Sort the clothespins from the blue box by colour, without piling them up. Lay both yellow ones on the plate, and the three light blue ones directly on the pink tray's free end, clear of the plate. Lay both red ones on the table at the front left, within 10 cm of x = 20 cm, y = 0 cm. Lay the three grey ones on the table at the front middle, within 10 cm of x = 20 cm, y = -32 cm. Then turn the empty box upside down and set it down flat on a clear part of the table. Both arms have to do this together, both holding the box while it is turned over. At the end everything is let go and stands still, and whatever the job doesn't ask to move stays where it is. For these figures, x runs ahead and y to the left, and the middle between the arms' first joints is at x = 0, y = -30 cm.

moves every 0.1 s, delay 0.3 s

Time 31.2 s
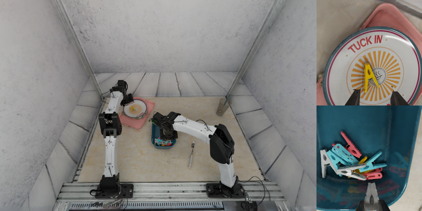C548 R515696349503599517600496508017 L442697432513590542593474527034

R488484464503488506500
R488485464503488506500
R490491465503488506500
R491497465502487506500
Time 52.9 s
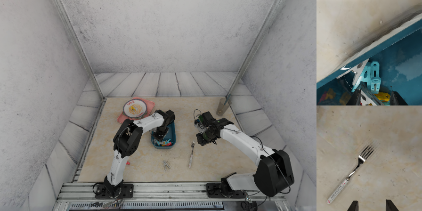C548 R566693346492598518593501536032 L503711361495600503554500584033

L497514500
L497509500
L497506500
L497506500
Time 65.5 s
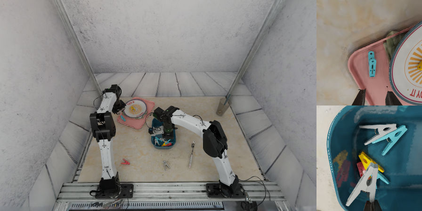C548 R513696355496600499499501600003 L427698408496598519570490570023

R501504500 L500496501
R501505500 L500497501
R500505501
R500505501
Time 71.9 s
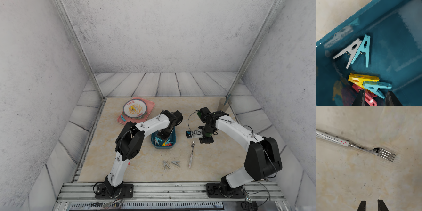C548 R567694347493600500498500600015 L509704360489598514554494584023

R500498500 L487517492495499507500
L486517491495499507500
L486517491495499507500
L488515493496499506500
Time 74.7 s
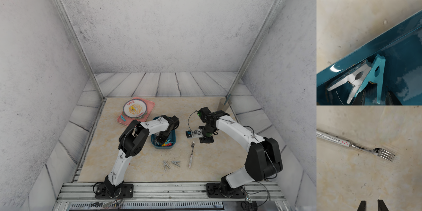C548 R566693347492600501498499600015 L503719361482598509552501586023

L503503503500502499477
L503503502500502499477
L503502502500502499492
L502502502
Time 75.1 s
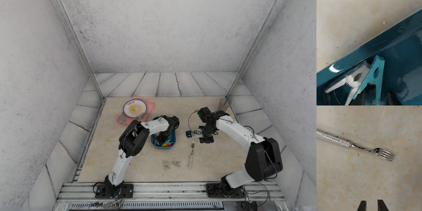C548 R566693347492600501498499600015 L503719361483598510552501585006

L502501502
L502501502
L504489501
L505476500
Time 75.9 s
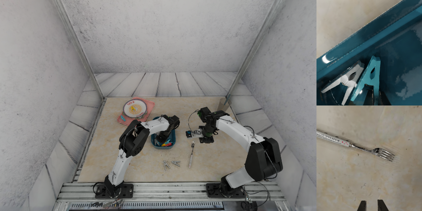C548 R566693347492600501498499600015 L505716362484598511554500584003

L501444487
L501443486
L499455485
L497467486
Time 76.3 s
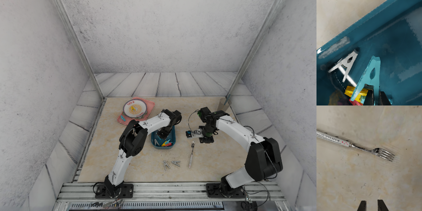C548 R566693347492600501498499600015 L507703364483598511554500584003

L495479486
L497481489
L499481491
L500482493
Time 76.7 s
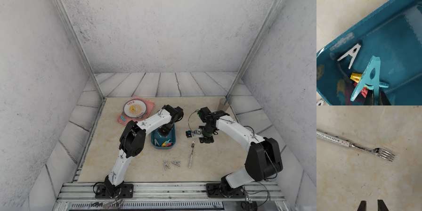C548 R566693347492600501498499600015 L507698362482598509554502584003

L501486496
L502492499
L502499500
L502503500
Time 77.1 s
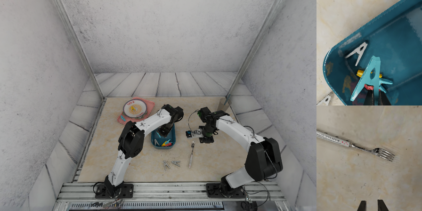C548 R566693347492600501498499600015 L506694360483598510553501585003

L501503500
L501503500
L501503501
L501503501
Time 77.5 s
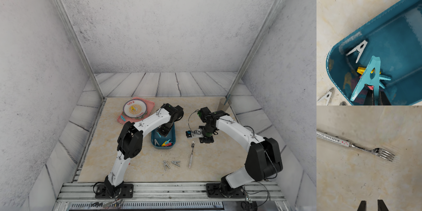C548 R566693347492600501498499600015 L507693360484598510553500585003

L501503501
L501503501
L500503501
L500502501
R487500502499506501500 L490503509501497500498
R473501503498512502500 L479503516502495500498
R460501505497518503500 L470504523503492500498
R453501509497522504500 L461503527503491500498
R451500511497526505500 L460498530505491499498
R451500511497527505500 L461494529506492499498
R451500510497528505500 L462493529507493499498
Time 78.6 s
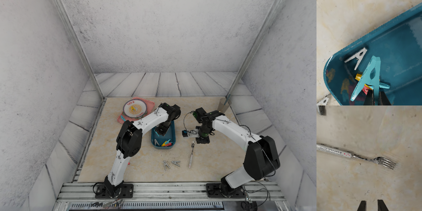C548 R556694347491600500511501599015 L499696366483598508545501589003

R450501510497528505500 L461493528507493500498
R450501510497528505500 L460495528507493500498
R450501510496528505500 L460495529506493500498
R450501510496528505500 L460495529506493500498
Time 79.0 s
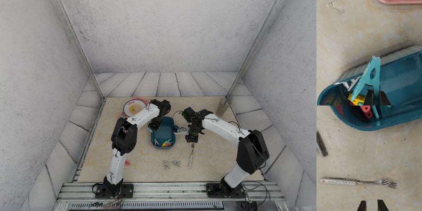C548 R544694348489599500531503595015 L489696373484598510537497593003

R450502510496527505500 L460494529507492501498
R449502509497527505500 L461495529507492501498
R449502509497527505500 L461495530507493501498
R449502509497527505500 L461496531506493501498
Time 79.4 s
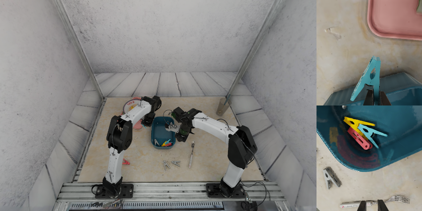C548 R529694350486599500553507585015 L477697381484598511527494596003

R450503510497527505500 L461497533506493501498
R452508510497526505500 L461501533505492501498
R457512509497524504500 L463506529504493502498
R469512508497519503500 L472507521502495502498
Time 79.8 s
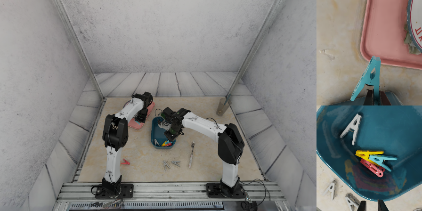C548 R514694351483599502571511570015 L466695390484598515517488598003

R479516508499513502500 L476505518502496502498
R486518508500508502500 L479503518503497502498
R487520507501504502500 L479503518503497502498
R489521505 L481504514502497502498
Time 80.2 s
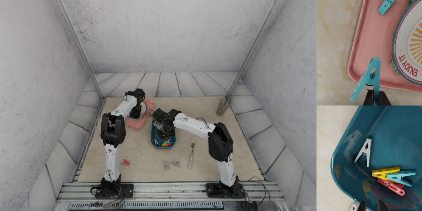C548 R505697352481598503583514555015 L456696397484597517509485598003

R491523503 L487504510501499502498
R492522503 L491504507
R493521503 L494503505
R493520503 L494503505
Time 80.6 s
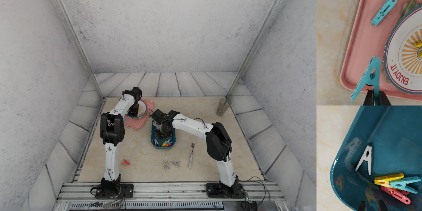C548 R503700353480598504584515553015 L453696400484597518506483598003

R493520502 L494504504
R494520502 L494504504
R494519502 L494504504
R495516502 L494502503
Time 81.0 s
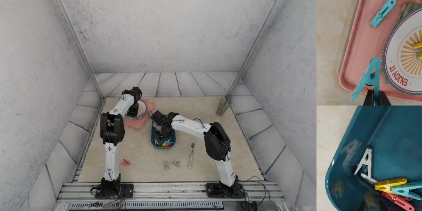C548 R503703354479598504584516553015 L453696400483597518507483598003

R495514502 L496500503
R495512501 L498499502
R495512501
R496512501
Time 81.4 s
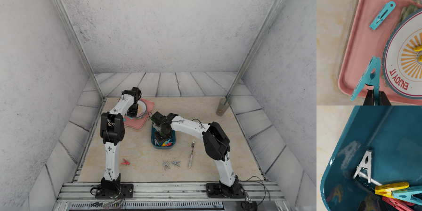C548 R502705354479598504584516553015 L451697401482597518507483598003

R496512501
R497510501
R498506501
hold
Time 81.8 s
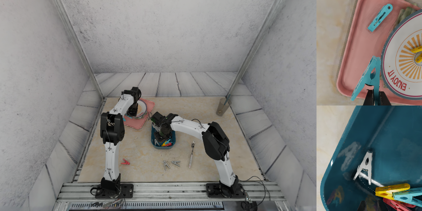C548 R502707354480598504584515553015 L451696401482597518507483598003

hold
hold
hold
hold
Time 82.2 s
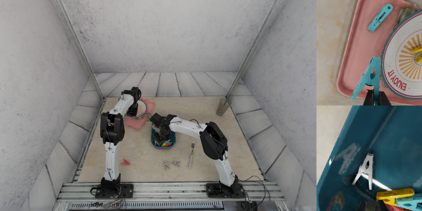C548 R501708354480598504584515553015 L451696401482597518507483598003

R498502501500501499505 L500512499
R496504502500501499505 L499525498
R496510502 L499537496
R495513504 L498540498
R495514504 L499536502
R496516504 L499536504
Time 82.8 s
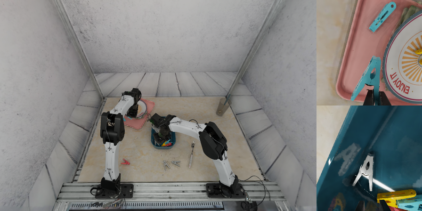C548 R501710353481598503584515552019 L451703400481597516507485599003

R497517502 L499530503
R498517502 L499524503
R499513501 L499515503
R499509502 L499510502
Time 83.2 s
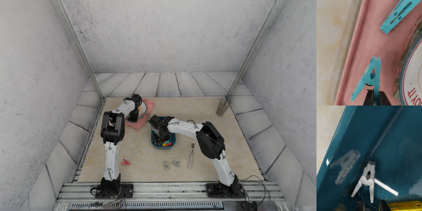C548 R499715354480598503584515552019 L450715399481597517507484599003

R500505501 L498507499
R500503501 L498506497
R501502500 L498505496
R502503500 L498505496
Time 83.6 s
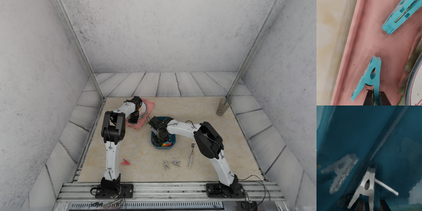C548 R499717354480598503584516552019 L451716401482596519507482598003

R502503500500501499481 L498505495498500501514
R502503500500501499481 L498504496498500501512
R502502500500500499494 L499503497499500501509
R502502500 L499502498
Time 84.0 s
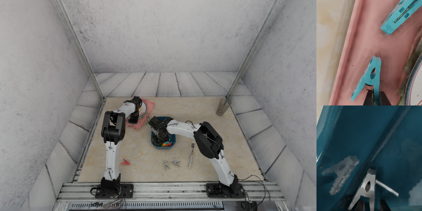C548 R499717355480598504584515552005 L450717400482597518507483598010

R502502499
R502502500
R503490499 L500484501
R505477499 L501470501
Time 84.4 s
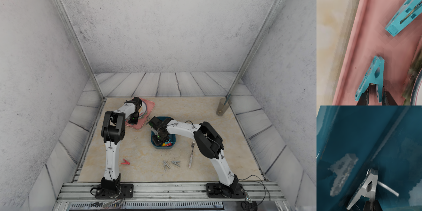C548 R499717355480598504584515551004 L450718399481597518507483598014

R507464498 L501456502
R507451499 L501445503
R505440500 L501441500
R504431501502500504497 L500440497
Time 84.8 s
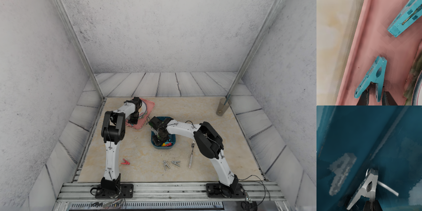C548 R500717354483598503585514551004 L450715400481597517507485599014

R503437501503500505497 L500451495
R504448500502499504497 L500463495
R505461498501499503497 L500475493
R504467499501499503497 L501479496
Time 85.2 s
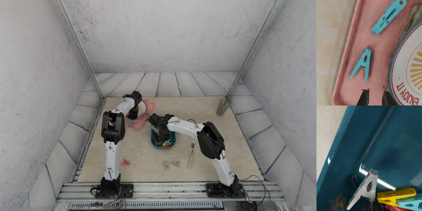C548 R501704354483598503585513551004 L450703401481597517507484598014

R503467501502499504497 L501479499503500499500
R501465502503499505497 L501479500503500499500
R500462503503499505497 L502479502504500499500
R500463504503499505497 L502484502504500499500
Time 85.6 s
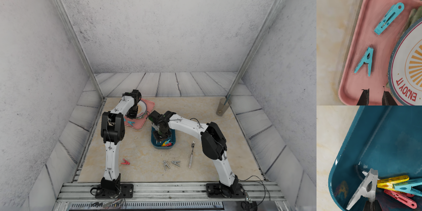C548 R502702352485599501585512551004 L450702400480597514507487599014

R500466504503499506497 L501492501
R501471503503499505497
R501473502503499505497 L501505500
R500473502503499505497 L501506500
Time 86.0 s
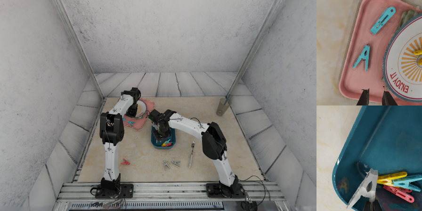C548 R502699353484599501585513551004 L450696400481596519507482598014

R500473502503499505497 L501505500
R499476502503499505497 L501505500
R498482503502500504497 L501505500
R499492501 L500505500
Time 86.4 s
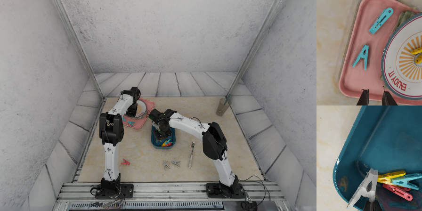C548 R502696353483599502585513551004 L450695400481596519507482598014

L500505500
R500505498 L500505500
R500505499 L501505500
R500505499 L501505500
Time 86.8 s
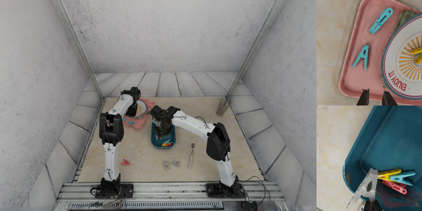C548 R502691354480598505584514552004 L450695400481596519507482598014

R500505499 L500505500
R500505499 L500505499
R500505500 L500504499
R500505500 L500503499
R500504500
R500504500
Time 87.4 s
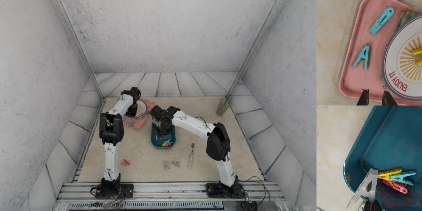C548 R502691354480598504584515552004 L450696400481596518507483598014

R500504500
R500504500
R500504500
R511504494500503499497
R522504488500506500497
R532500483500509500497
R532484485504511504497
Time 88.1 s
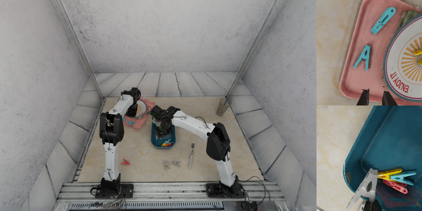C548 R503693353481598504584515552004 L450697400481597518507483598014

R529475490507511507497
R529478489507512507497
R530484489506512505497 L509499495499508500506
R531488488505512504497 L518499490499516501506
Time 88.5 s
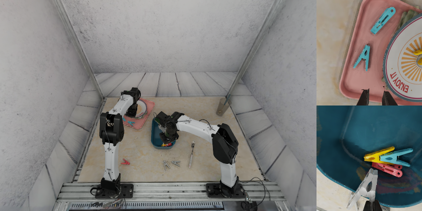C548 R516696344484599501589514544004 L450697400481597518507483598014

R531489488505512503497 L524497486499523502500
R532490488505513503497 L530489485502527501500
R531495489505514503497 L530478489505529500500
R531502489505515503497 L528473492507529500500
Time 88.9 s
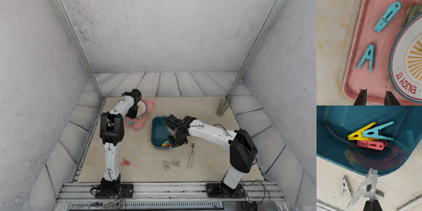C548 R526696339484599503592514535004 L453702396481597514517489598020

R525513493505511502497 L527475493507529500500
R518521497505507502497 L528480491505529501500
R507526504506504503497 L528483490504529501500
R501529508506503503497 L529482490504529501500
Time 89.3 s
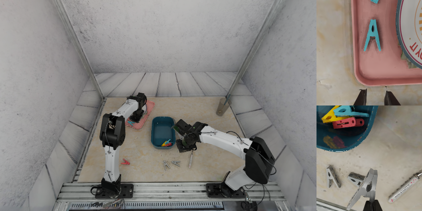C548 R538700332485599505596514524004 L463701390485597519547490588020

R495528511507502504497 L528481490504530500500
R493529513507502504497 L528480489505530500500
R493524512506502503497 L528481489505530500500
R493516512506502503497 L529481489505529500500
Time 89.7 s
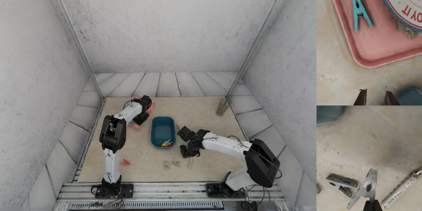C548 R541711330485599505596514523004 L471701385489597520570493571020

R493506512506502503497 L530481490504529499500
R495502511506502503497 L530482489504529499500
R497500508504502502497 L529482488504530499500
R499499506504502501497 L529482487504530499500
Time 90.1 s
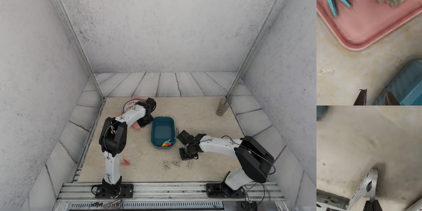C548 R540718331483598506596515523004 L478700380493597521585495552020

R500499505503502500514 L529481488504530499500
R500499505503502500512 L530481488504529499500
R501485504502502500509 L530482488504529499500
R501472503 L530482487504530499500
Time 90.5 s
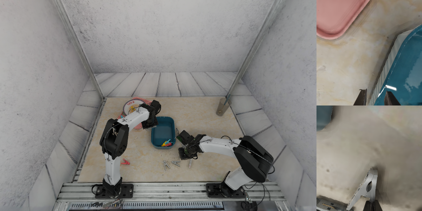C548 R539718332482598508596516523006 L487700375498598521597496526020

R501458502 L529482487504530499500
R501447503503501501500 L529481487504530499500
R507447502 L529481487504529498500
R515452500 L530481487503529498500
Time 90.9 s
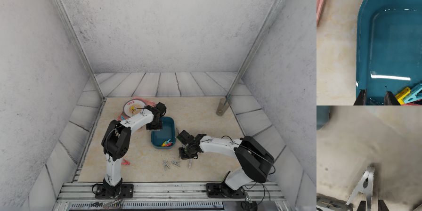C548 R539712333482598509596516522015 L496700370503598519600498494020

R527464504 L531482487503529498500
R535472509 L532482488503530498500
R540481512499498498500 L532485489503530499500
R538484513499495499500 L532489489502530499500
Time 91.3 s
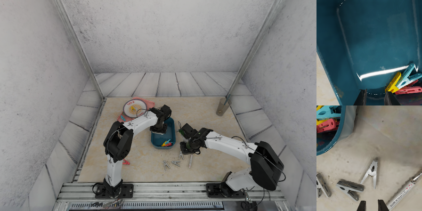C548 R543699335481598512597516518015 L504699364507598517594499467020

R535485515500494501500 L528498490501528500500
R531485515501493502500 L524504492501525500500
R519486510502492502500 L518502496501518499500
R514486508502492502500 L515504500502511498500
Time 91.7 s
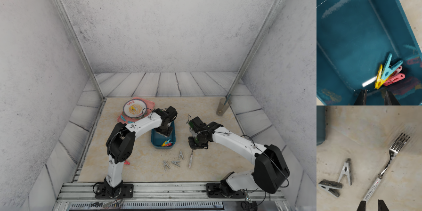C548 R555698340485598510598514514015 L511698361510598515583500444020

R512486508502492502500 L513506504502506497500
R513487509502494503500 L513508505503504496500
R511489508502495502500 L511509504502503497500
R503491503501495502500 L509509502502502497500
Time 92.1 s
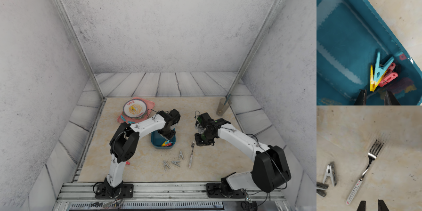C548 R563696344484598509598514517015 L514702359510599512575501434020

R497492501501495502500 L509507503502502497500
R496492501500496502500 L508507503502502497500
R495492500500497502500 L508506504502501497500
R495492500500497502500 L507506503501501497500
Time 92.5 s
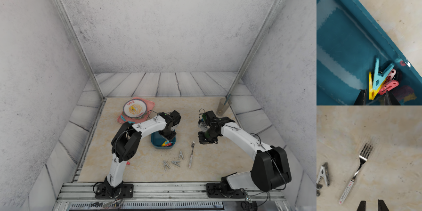C548 R567696346484598510597514518015 L515706359510599513574501433020

R496492500501497502500 L507506503501501497500
R497493501501498502500 L507505503501501497500
R498496500 L507502503501501497500
R498497500 L507500503502501497500
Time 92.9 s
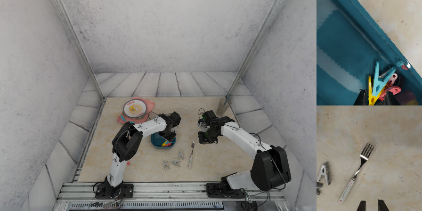C548 R566694346483598510597515520015 L515709359511599513574501433020

R499498500 L506498503502501497500
L506497502501501497500
L506496502501501498500
L506496502501501497500
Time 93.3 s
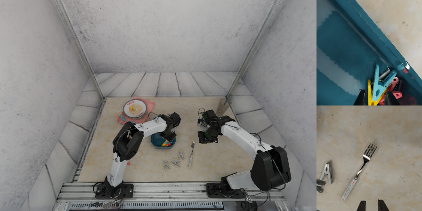C548 R566694346482598509597516521015 L516710360511599513574500433020

L505496502501501498500
L505496502
L504497502
L503497502
L503497502
